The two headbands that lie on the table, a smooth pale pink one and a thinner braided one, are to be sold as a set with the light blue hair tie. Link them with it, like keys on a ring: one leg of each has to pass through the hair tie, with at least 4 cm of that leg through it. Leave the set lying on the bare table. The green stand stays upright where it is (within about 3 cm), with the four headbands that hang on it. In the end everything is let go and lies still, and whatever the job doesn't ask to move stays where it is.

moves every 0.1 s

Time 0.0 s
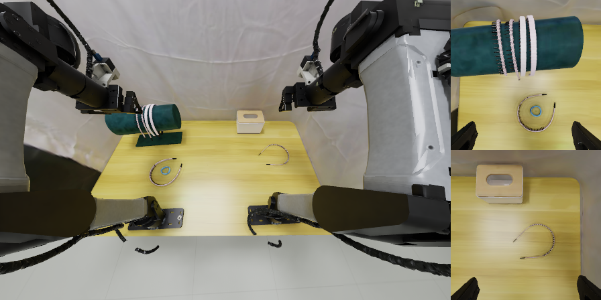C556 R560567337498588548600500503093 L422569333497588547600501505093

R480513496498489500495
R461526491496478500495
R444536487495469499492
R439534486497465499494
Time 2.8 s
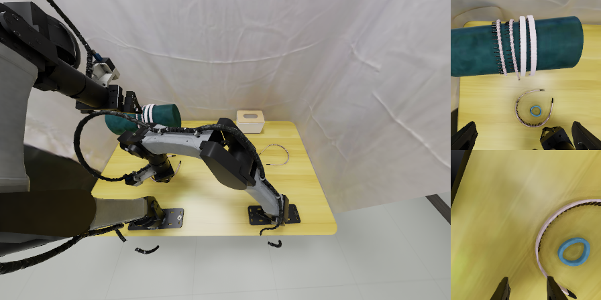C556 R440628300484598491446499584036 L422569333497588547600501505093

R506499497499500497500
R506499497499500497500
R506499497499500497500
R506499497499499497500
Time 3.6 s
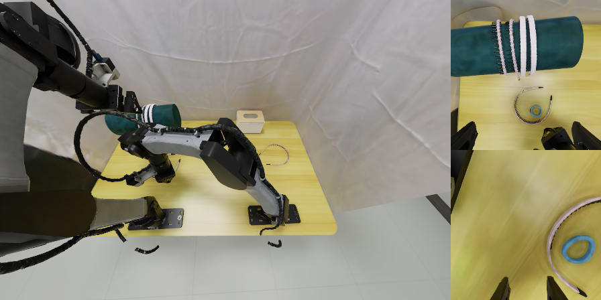C556 R442628300486599491446501584036 L422569333497588547600501505093

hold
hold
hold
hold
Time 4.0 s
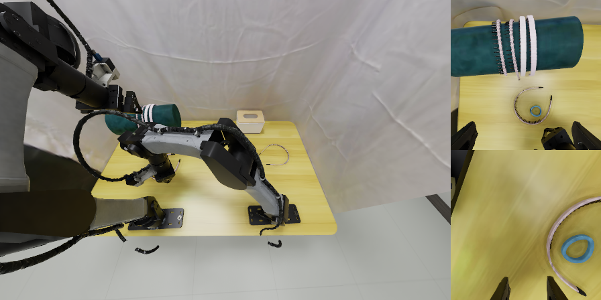C556 R442628300486599491446501584036 L422569333497588547600501505093

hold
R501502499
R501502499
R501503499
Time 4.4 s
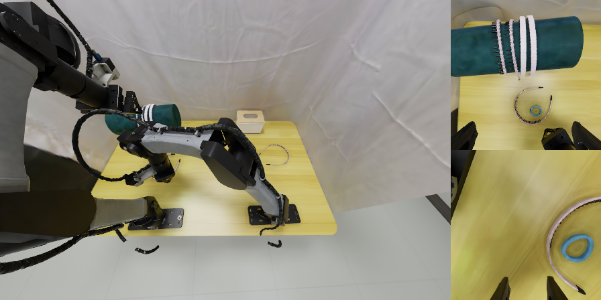C556 R442628300487599491446501584036 L422569333497588547600501505093

R500503499
R500502499
R500502499
R500502499
R500502499
R493512506500501500493
R487520512500502500493
R487520512
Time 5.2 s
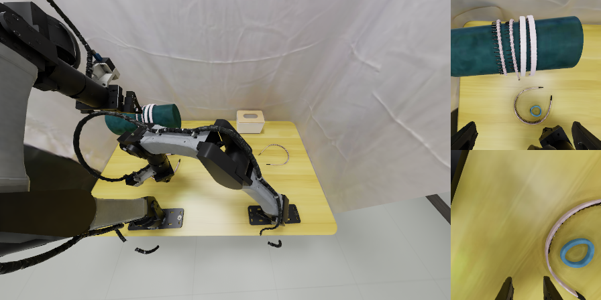C556 R440631300488599490446502584030 L422569333497588547600501505093

R487520512500502500494
R488516513500503501495
R487513515501503502500
R492515513500503502500
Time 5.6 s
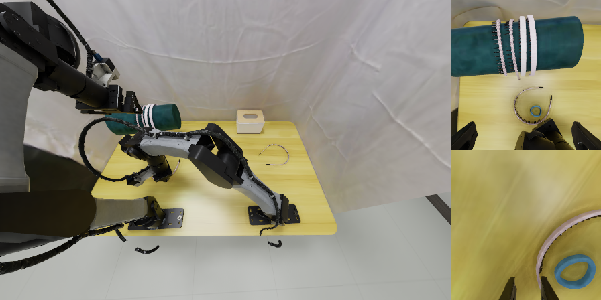C556 R437636302489599490447502585025 L422569333497588547600501505093

R496514510
R497513507
R499511505
R501514503
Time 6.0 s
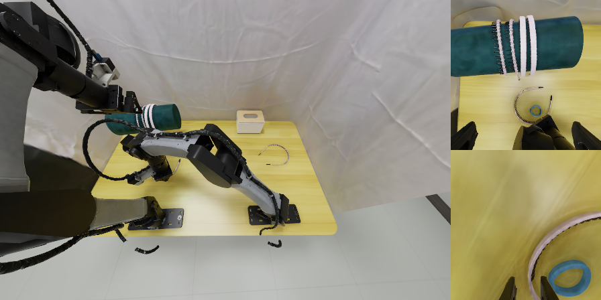C556 R435638304487599491447501585025 L422569333497588547600501505093

R502515503
R502517503
R503518503
R503515503
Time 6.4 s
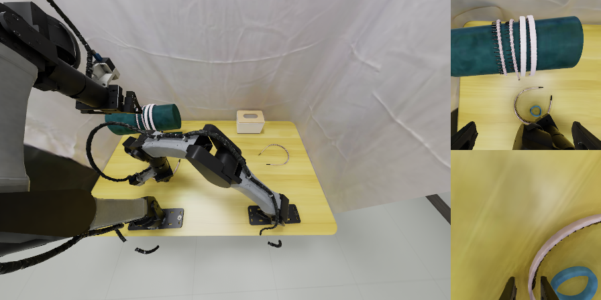C556 R435641304487599491447501585025 L422569333497588547600501505093

R502512503
R502509503
R502508503
R502508503
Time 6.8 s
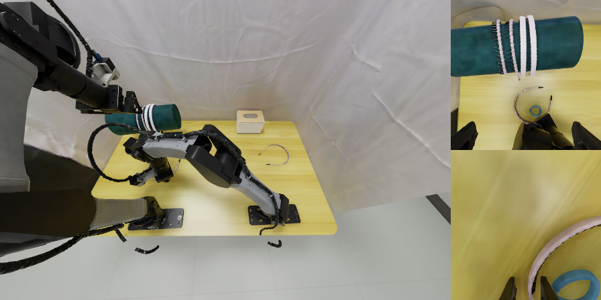C556 R435641304486599491447501585025 L422569333497588547600501505093

R503508503
R503508503
R503508503
R503508503
R503507503
R504507502
R505508502
R504508502499501498475
R504507502499501498475
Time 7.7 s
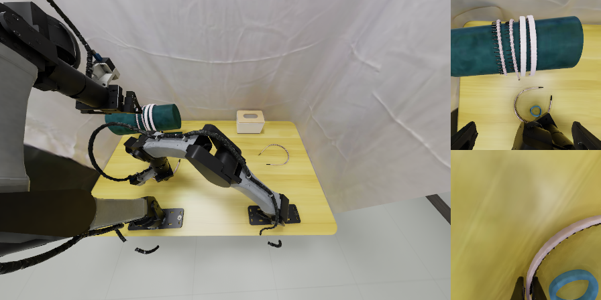C556 R435641304486599490448501585006 L422569333497588547600501505093

R504507501500501498491
R504507501
R503507502
R504507501
R502496500
R500484499
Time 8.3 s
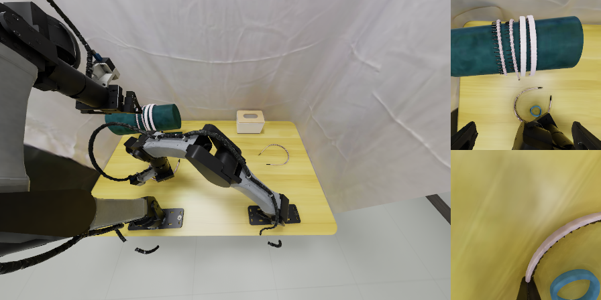C556 R435641304486599490448501585002 L422569333497588547600501505093

R499469500
R498456500
R502465499
R506481497
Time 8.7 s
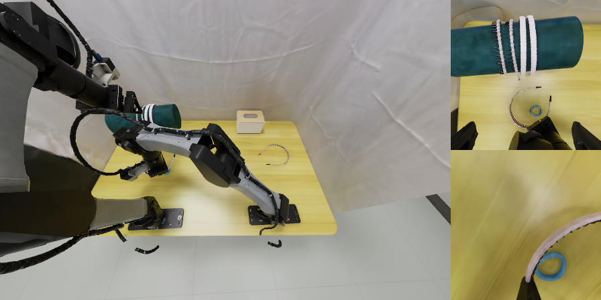C556 R433631305484598492448499585002 L422569333497588547600501505093

R509496496498501496499
R507497496499501497499
R504497497
R502496498
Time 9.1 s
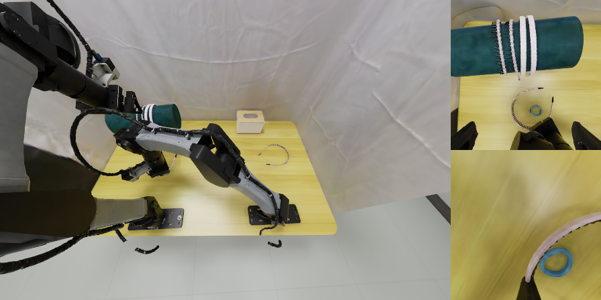C556 R434631304487599491448501585002 L422569333497588547600501505093

R502496498
R502496498
R501496498
R501496499
R501496499
R501496499
R501496498
R500496498
R501496498
R501496499
R501496499
R501496499
R500496498
R500496498
R501496498
R501496499
R501496499
R501496499
R501496499
R515496504500515500499
R529496509500529500499
R541492515501541501499
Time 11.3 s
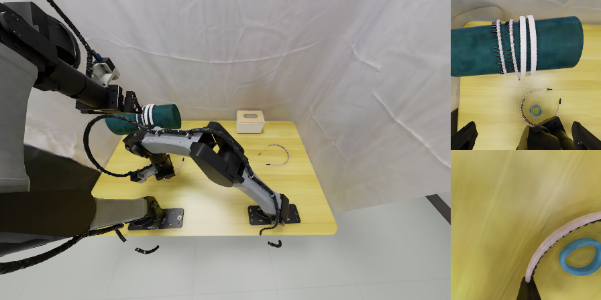C556 R443636304494599489460508591002 L422569333497588547600501505093

R535477524505548506499
R528471528507551510499
R528474528507552510499
R533481528506552508499
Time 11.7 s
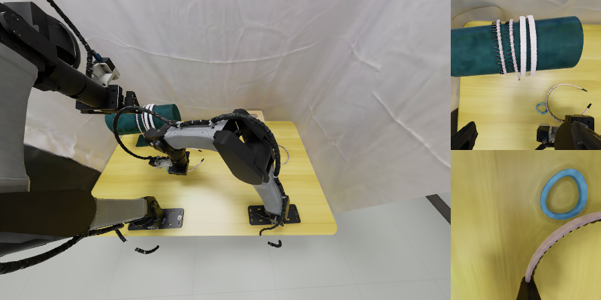C556 R458633310490599497506504600002 L422569333497588547600501505093

R536485529506552506499
R538486532506552505499
R538485533506553505499
R535485532506553505499 L502508495498504500500
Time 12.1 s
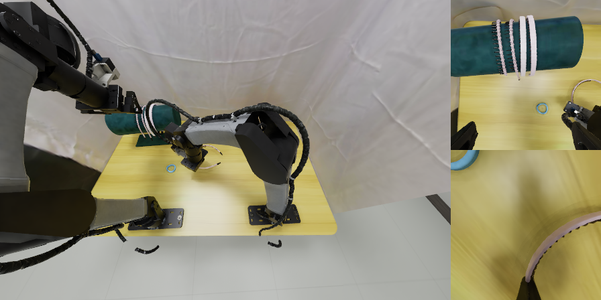C556 R472634317492600504554501584002 L422569333497588547600501505093

R532486529506552505499 L503515490497507500500
R530487528507552504499 L507530481493515500495
R531488528507552504499 L510537474492520500495
R534488529507552503499 L511541472492524500494
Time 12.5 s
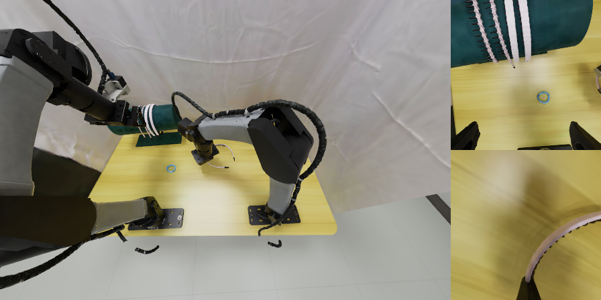C556 R483634324497600509588499548002 L424580327502593538600501493088

R536488530506552503499 L513542473493527501500
R538488531506552502499 L513544477493528502494
R540489531506552501499 L513545479493529502500
R541490530506552500499 L512547484494529503495
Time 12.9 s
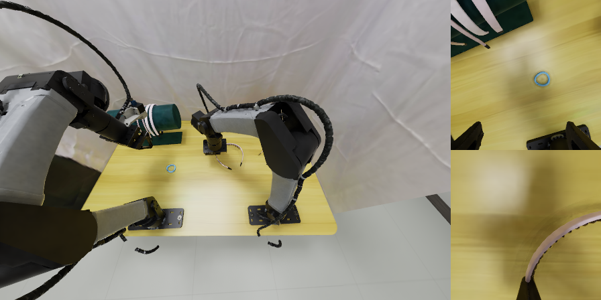C556 R494634334502599512600498499002 L427596318509597524595499469081

R543491528505551500499 L513548487494529503500
R543492528505551499499 L512549491494529504494
R543493528504551498499 L511549493494530506500
R542493529504551498499 L508549495495526506500
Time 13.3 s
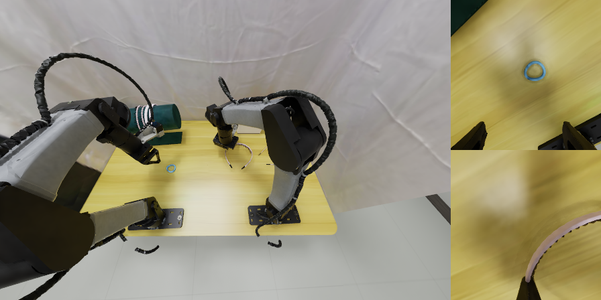C556 R507633342508599511587498451002 L431612314511599513583498444075

R541495529503551497499 L506549497496521505500
R538501524503546497499 L503548499499513504500
R535505521502541496499 L501546502501508503500
R523504511502527496499 L500530503502505502500
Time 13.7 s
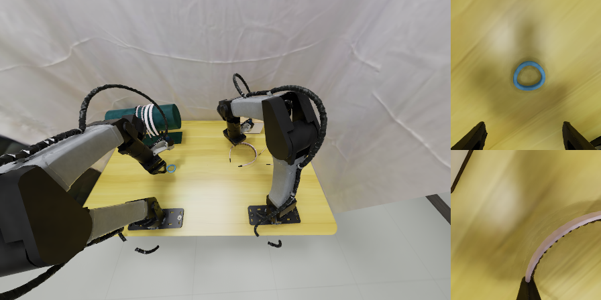C556 R518636350513599506558497418002 L432628312509599507576498434075

R513499507502516497499 L499515505502503501500
R506494503503508497499 L500503505502503501500
R504492503503504497499 L501502501
R504492503503503497499 L502502498
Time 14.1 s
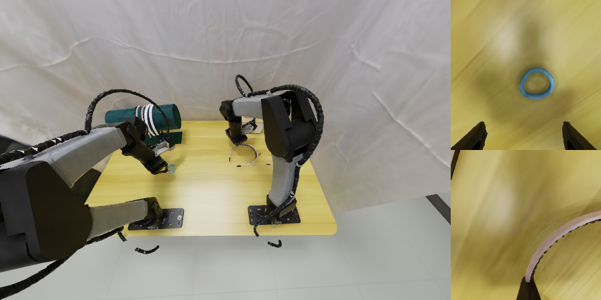C556 R520637350514599505550497413002 L431630314508599510575501434075

R504492503503502497499 L502502496
R504492503503502497499 L503502496
R504492503503501497499 L503502495
R504492503503501497499 L503502495
R504492503502501497499 L502502495
R504492503502501497499 L502502495
R504492503503501497499 L502502495
R504492503502501497499 L502502495
R504493502502501497499 L502502495
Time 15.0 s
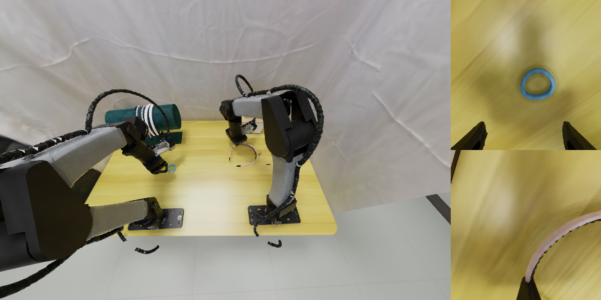C556 R520637350514599505549497413002 L431630315508599510574501433075

R504493502502501497499 L502502495
R504493502502501497499 L502501496
R504493502502501497499 L502501496
R504493502502501497499 L502501497
R504493502502501497499 L502501497
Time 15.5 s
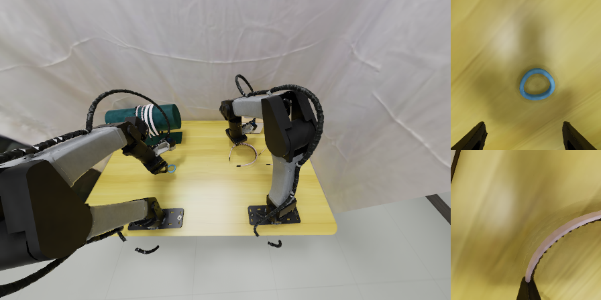C556 R520637350514599505549497413002 L431630315508599510574501432075

R504493502502501497499 L501501497
R503493502502501497499 L501501497
R502494502 L501501497
R502495501 L501501497
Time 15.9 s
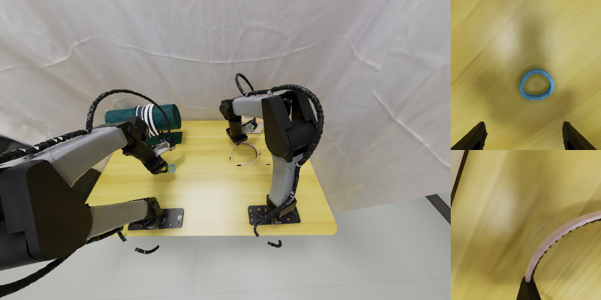C556 R521636351516599506548497412002 L431630315508599510573501432075

R501496500 L501501497
R500497500 L501501497
R500497501 L501501497
R500497501 L501500498
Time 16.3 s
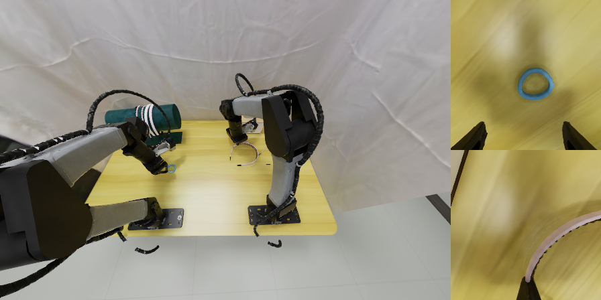C556 R521636351517598505548497412002 L432630314508599509573501432075

R500497501
R500497501
R500497501
R500497500
R500497500
R499498500
R499498500 L510506504
R499498500 L518511506
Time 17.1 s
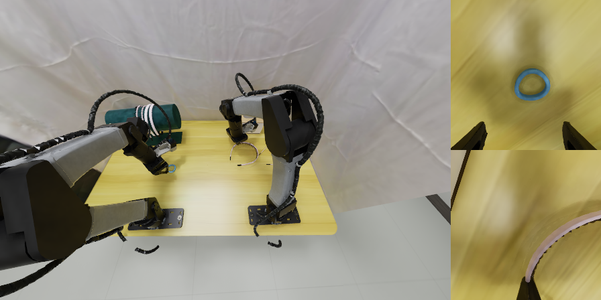C556 R521636351517598506548497412002 L434631314508599508572499431075

R499498500 L519512507
R499498500 L511515507502497500500
R499498500 L505515509503495500500
R499498500 L501512508503496500500
